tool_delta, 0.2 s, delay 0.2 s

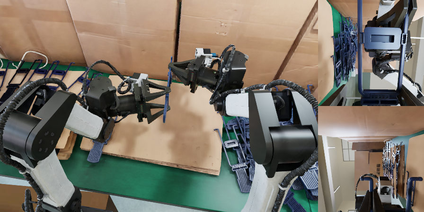R 41 519 539, -90 1 43, 0 100 -2, 4. L 21 551 437, 98 -1 17, -2 -100 5, 74. Camera 728, 0 80 60, 100 0 0

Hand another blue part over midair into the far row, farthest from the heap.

R500500500500500500496 L512510502498505503499
